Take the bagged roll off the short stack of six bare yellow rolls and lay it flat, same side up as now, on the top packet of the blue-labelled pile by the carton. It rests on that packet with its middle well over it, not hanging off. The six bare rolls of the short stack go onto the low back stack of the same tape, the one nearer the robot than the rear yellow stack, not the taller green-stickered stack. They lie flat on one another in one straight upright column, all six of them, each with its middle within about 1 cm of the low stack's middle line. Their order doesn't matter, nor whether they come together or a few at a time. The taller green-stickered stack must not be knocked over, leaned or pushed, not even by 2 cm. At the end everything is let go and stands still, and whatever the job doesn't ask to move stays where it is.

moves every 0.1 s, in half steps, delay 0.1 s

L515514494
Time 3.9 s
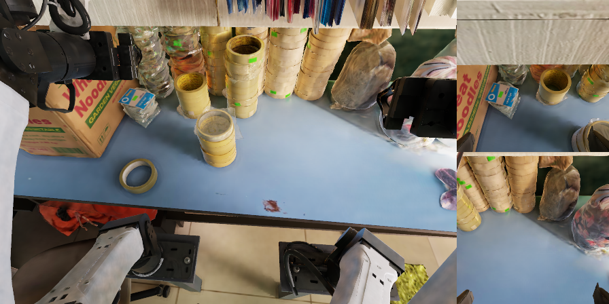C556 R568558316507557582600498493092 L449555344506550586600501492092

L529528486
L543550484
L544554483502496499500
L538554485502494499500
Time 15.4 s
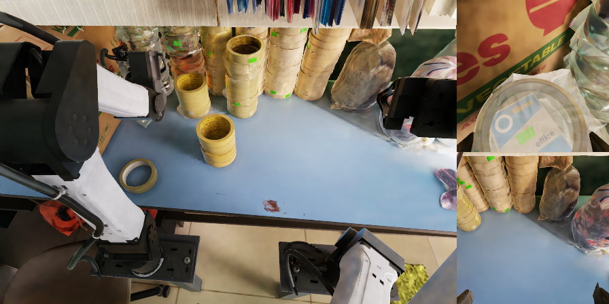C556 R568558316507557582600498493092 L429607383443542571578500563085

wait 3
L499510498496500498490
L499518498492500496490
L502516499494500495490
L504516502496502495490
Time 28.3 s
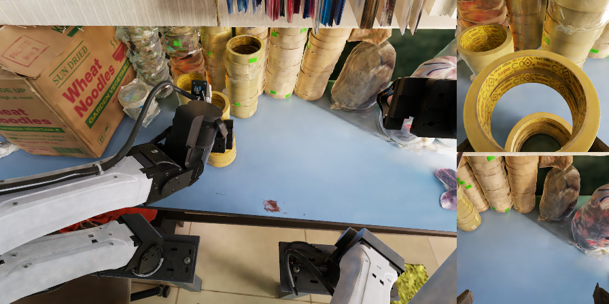C556 R568558316507557582600498493092 L486601347508542590600499492082

L491476576495512504490
L501482549498512501490
L498482548500512500490
L491480559500510500490
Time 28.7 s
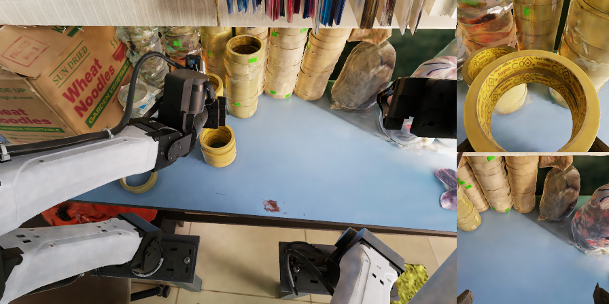C556 R568558316507557582600498493092 L483598358508545589600500491082

L481474576
L493478552502508499490
L484484546503508500490
L477488546504508499490
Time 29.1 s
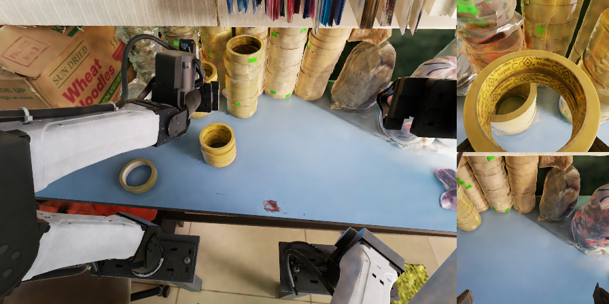C556 R568558316507557582600498493092 L479595369509545589600500490082

L471488548504506499490
L472496533507506500490
L478500521509508499490
L478508514507508500490
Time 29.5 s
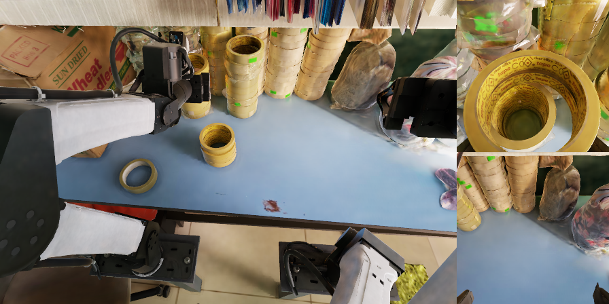C556 R568558316507557582600498493092 L473594376508541591600500492082

L482524503501508502490
L492534499497508502490
L499538498494506502490
L501538502493506500490
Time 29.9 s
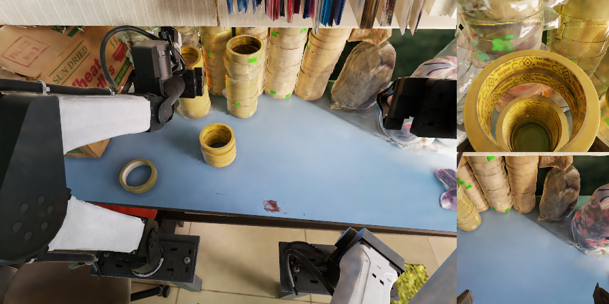C556 R568558316507557582600498493092 L470592379509536593600500490082

L500536503496504501490
L499528506
L500526503
L499522498496504501490
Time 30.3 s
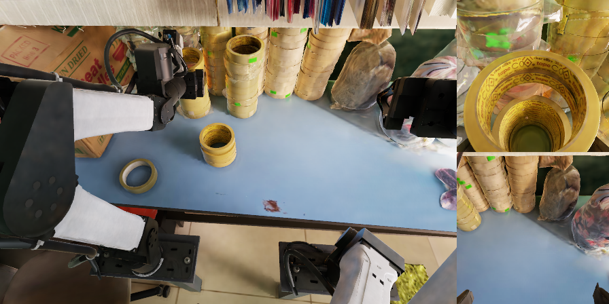C556 R568558316507557582600498493092 L470595381510537592599500489082

L498514497
L499510496
L499510496
L499510496
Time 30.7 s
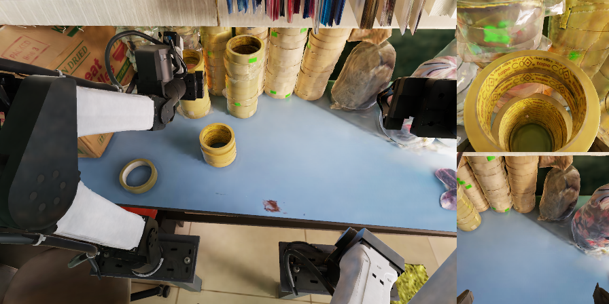C556 R568558316507557582600498493092 L469596381511538592599500489082

L499510496
L501512494
L501512494
L501512494
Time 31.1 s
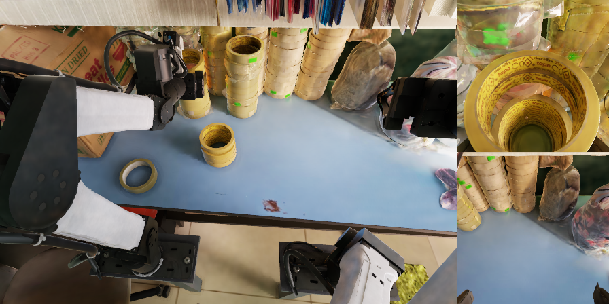C556 R568558316507557582600498493092 L469596381511537592599500488082

L498512494
L499508496
L499504498
hold
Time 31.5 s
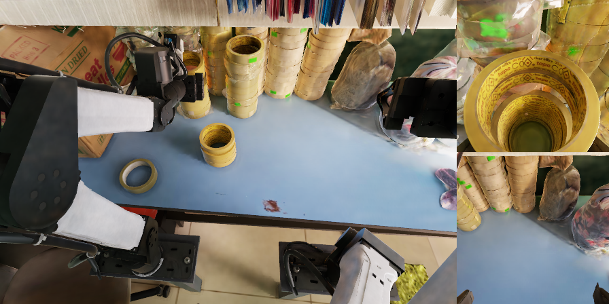C556 R568558316507557582600498493092 L469597381512538592599500488082

hold
L500508497496498501490
L500516497491498501490
L502514499491498501490
L501512502493498500490
L502506503
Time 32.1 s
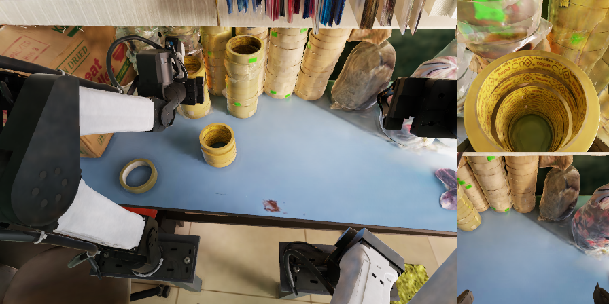C556 R568558316507557582600498493092 L469601380511542590599500488082

L504504505497500500490
L504504505
L504506505
L502504503
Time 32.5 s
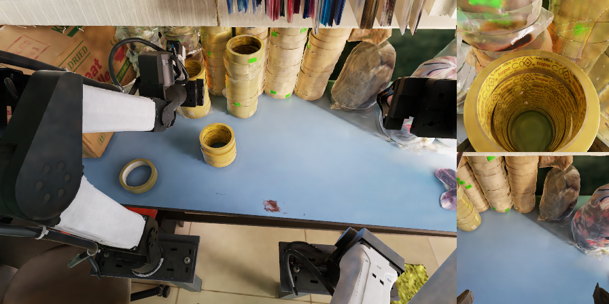C556 R568558316507557582600498493092 L469603380511544589599500488082

hold
hold
hold
hold
L503500500500498500514
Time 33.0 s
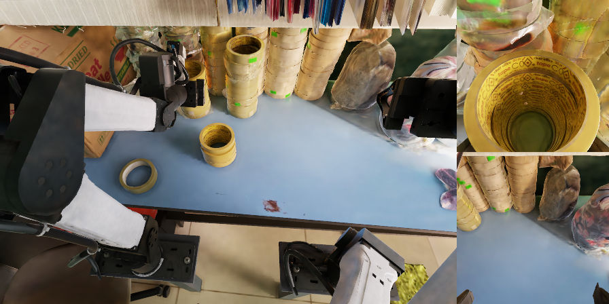C556 R568558316507557582600498493092 L469603380511544589599500488082

L503500500500498500510
L500500500500498500507
hold
hold
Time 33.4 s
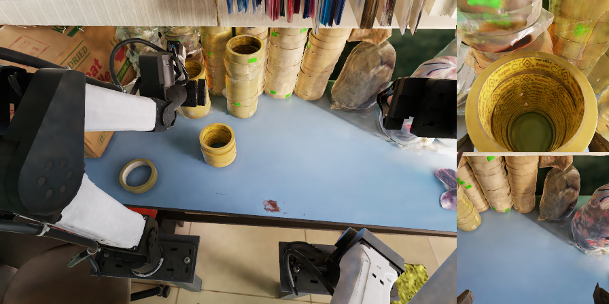C556 R568558316507557582600498493092 L469603380511544589599500488090

hold
L499500496
L500500493
L498500487
L497498482
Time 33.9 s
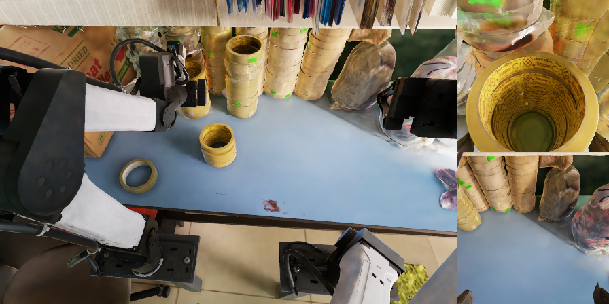C556 R568558316507557582600498493092 L469603380511544589599500488090

L497490472
L495482466
L494480450
L491482437
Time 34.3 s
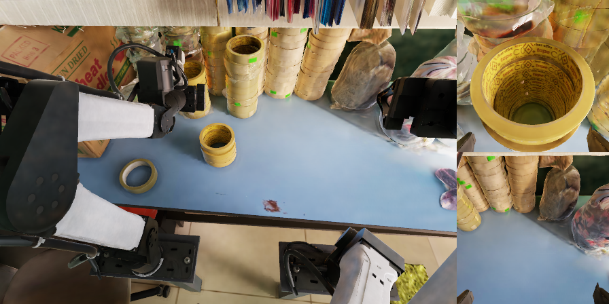C556 R568558316507557582600498493092 L469604375510545589599500488090

L503484426
L515484422504498499500
L518488433504496499500
L522492435506492498500
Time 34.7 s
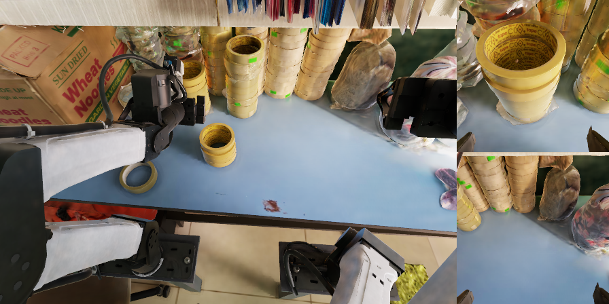C556 R568558316507557582600498493092 L471602363512544589599501487090

L527496436505488496500
L534498431505486496500
L513496456503484498500
L508496457506480498500
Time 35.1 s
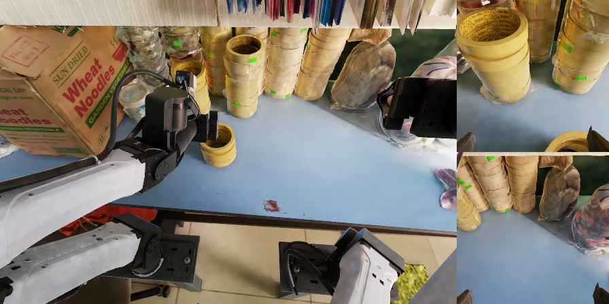C556 R568558316507557582600498493092 L479602352513543589599501485090

L514500448506480498500
L526504434506482498500
L505498459506480498500
L498504460508478497500
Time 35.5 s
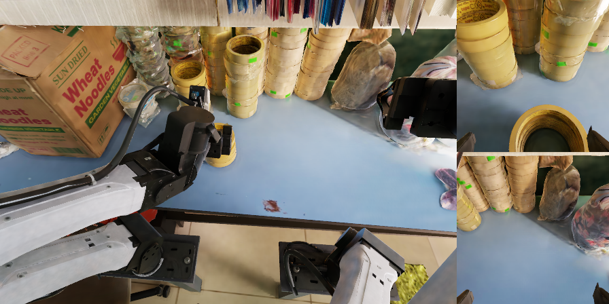C556 R568558316507557582600498493092 L487603341511542590599502487090

L501512450508480497500
L513520436508482497500
L503534446509476496500
L495546456510472493500
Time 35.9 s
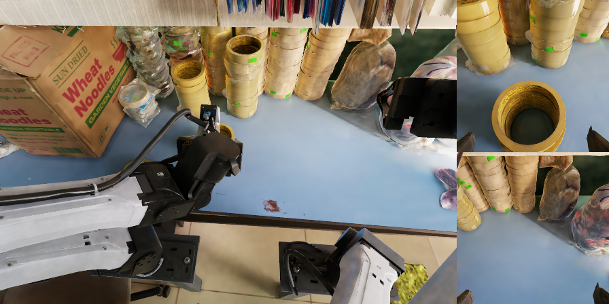C556 R568558316507557582600498493092 L491606332509541591599503489090

L486560461508472494500
L485556476510472490500
L483548490510474490500
L484538499510478490500
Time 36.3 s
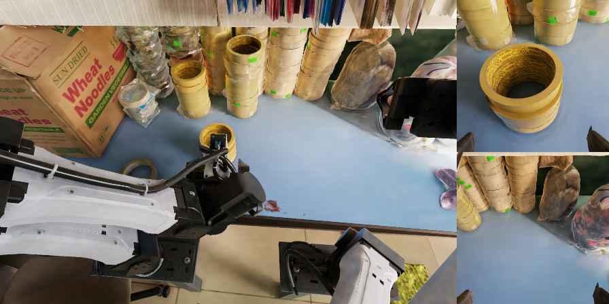C556 R568558316507557582600498493092 L492618326500541591600505498090

L487530499509482491500
L489524498508486494500
L492512499506490495500
L493506507506492495500
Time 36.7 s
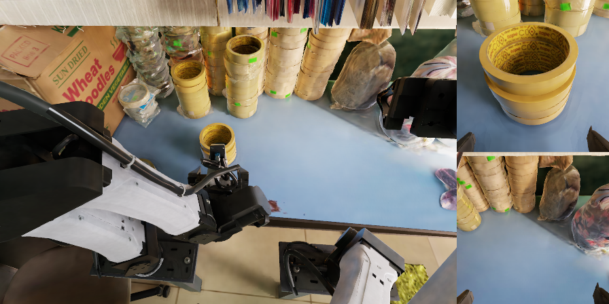C556 R568558316507557582600498493092 L491625325494539592600503505090

L494504512505494496500
L489508513504496502500
L485512513502496506500
L485514513501496509500
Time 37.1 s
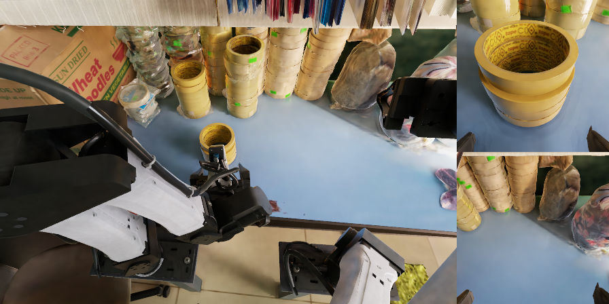C556 R568558316507557582600498493092 L492626327495537593600496507090

L487514512500496510500
L487510509500498510500
L489504505499498508500
L490504503499500508500
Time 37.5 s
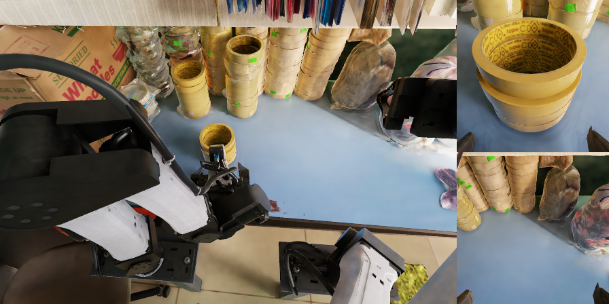C556 R568558316507557582600498493092 L492627328493536593600498508090

L490502503497500507500
L492502503499500506500
L492502503
L496502501
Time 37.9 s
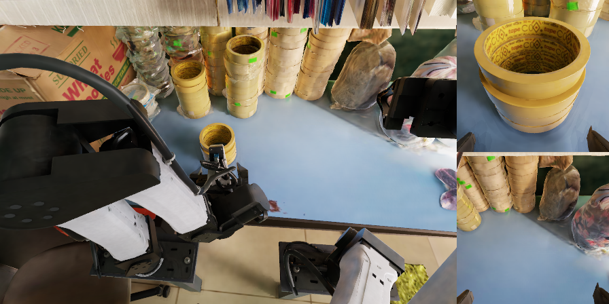C556 R568558316507557582600498493092 L491628328492536593600500508090

hold
hold
hold
hold
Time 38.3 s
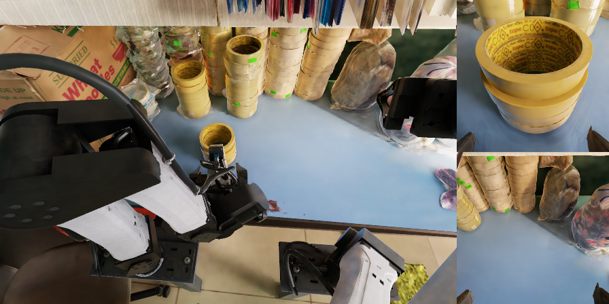C556 R568558316507557582600498493092 L490628328492536593600501508090

L501506514
L503510528500498500500
L498516531496500508500
L498518528495502511500
L501512519496504508500
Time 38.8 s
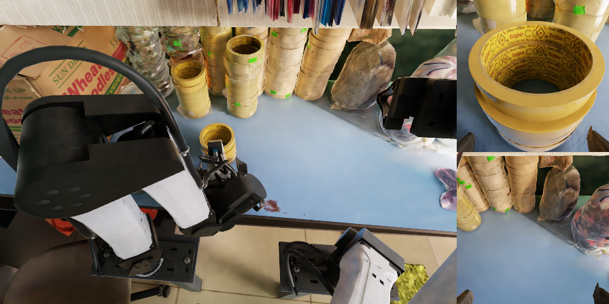C556 R568558316507557582600498493092 L491628333491536593599497511090

L503512515494506509500
L506508515496504505500
L505508514498504504500
L508506514
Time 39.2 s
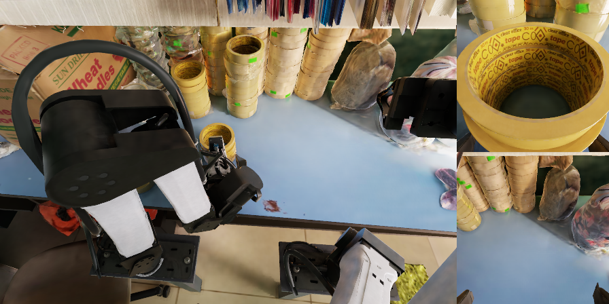C556 R568558316507557582600498493092 L490630336491536593599499510090

L511504515
L511502515
L507500510
L506496505
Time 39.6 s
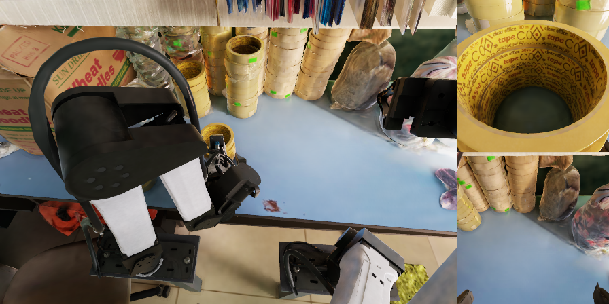C556 R568558316507557582600498493092 L490631338491537592600501509090

L506496505
L505496504
L507496503
L507496503
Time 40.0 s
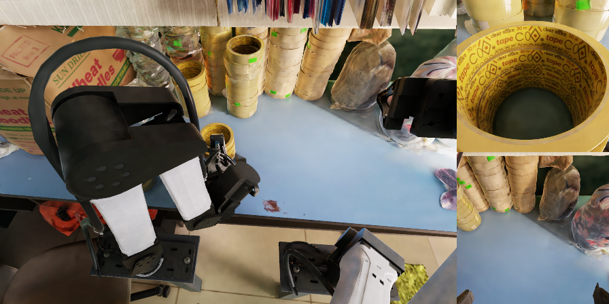C556 R568558316507557582600498493092 L490630338491537592600502509090

L507496503
L507496503
L507496503
L507496503
L507496503
L507496503
L507496503
L507496503
L504498502
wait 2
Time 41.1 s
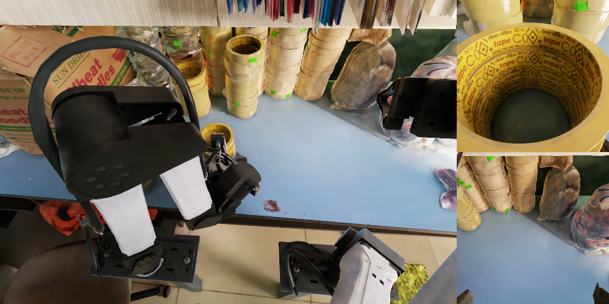C556 R568558316507557582600498493092 L491630338491537592600501509090

hold
L501498502500500500484
L503498500500500500484
L501498502500500500488
L500498500502500499488
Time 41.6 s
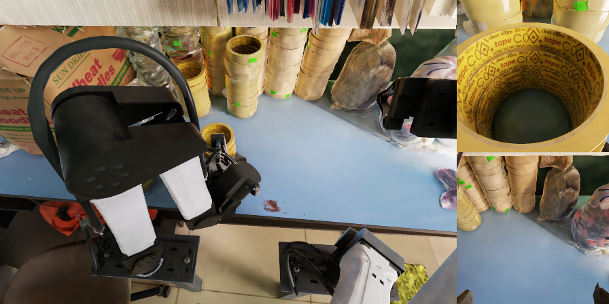C556 R568558316507557582600498493092 L491630338491537592600501509087

L500498500502500499488
L500492500
L497484500
L498462501
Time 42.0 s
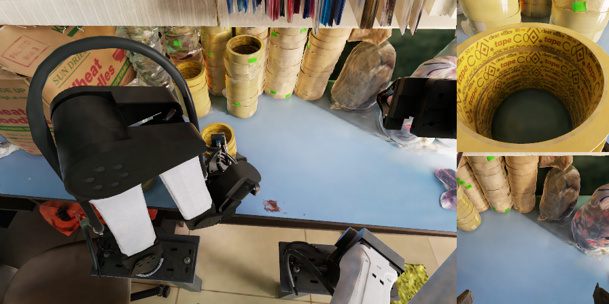C556 R568558316507557582600498493092 L491630338492538592600501508087

L498440504
L500404510505502496490
L499380516506504495490
L498364521506506495490
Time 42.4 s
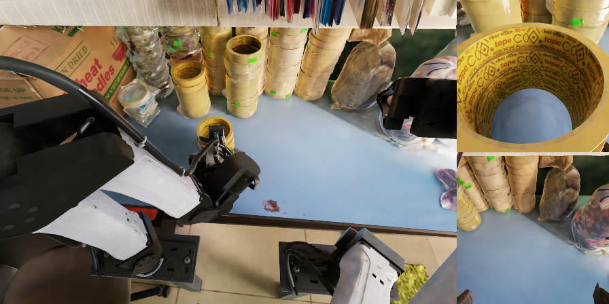C556 R568558316507557582600498493092 L490621338492539592600503507087

L496360522505506496490
L489362525503510498490
L482364530505512496490
L470388537504512499490
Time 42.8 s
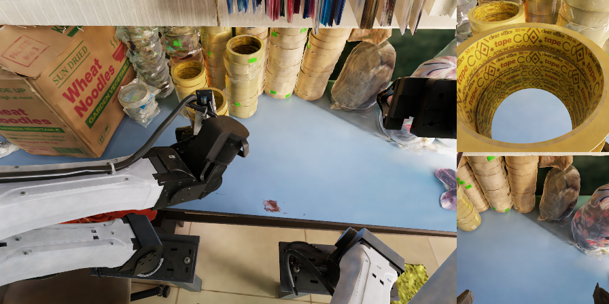C556 R568558316507557582600498493092 L486599341495538592600500505087

L461412541504514502490
L462452553504516505490
L467476563505518506490
L478490565503520508490
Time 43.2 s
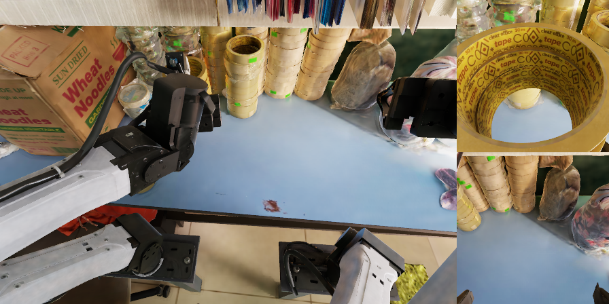C556 R568558316507557582600498493092 L477585349495535594600497506087

L488504568499522508490
L495508575499522506490
L500502572501520504490
L504494571502518503490
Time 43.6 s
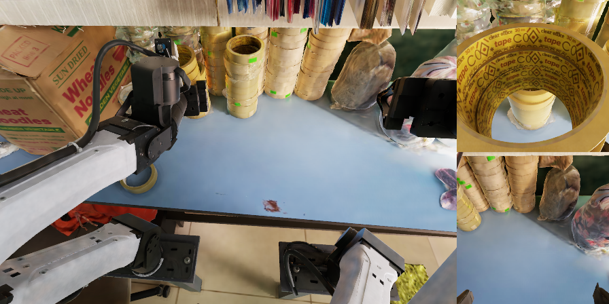C556 R568558316507557582600498493092 L470587360498535594600499502087

L507482571506516501490
L510482555506512501490
L510488547504510499490
L507486547504508499490
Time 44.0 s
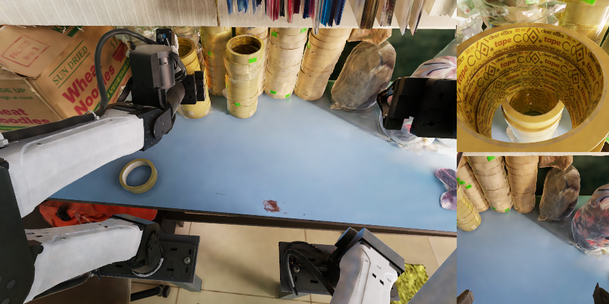C556 R568558316507557582600498493092 L470587369502535594600500498087

L502484550504506499490
L503484542506506501490
L506486535507504500490
L507490530506504501490
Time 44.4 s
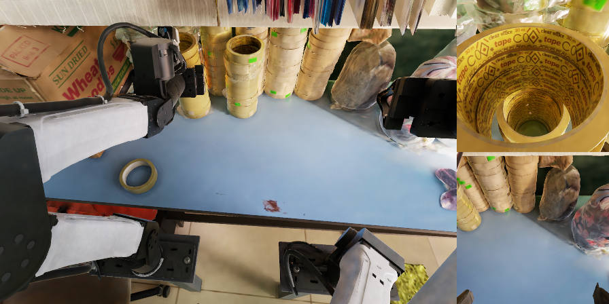C556 R568558316507557582600498493092 L469587376503534594600500497087

L504494529
L504494529
L504492529
L503492528
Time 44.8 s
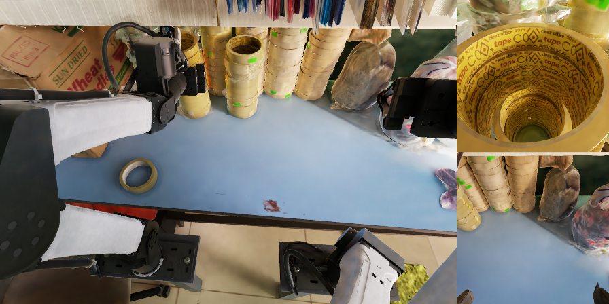C556 R568558316507557582600498493092 L470589378503534594600500496087

L502490523
L501488519
L503486515504504499490
L503484515506502498490
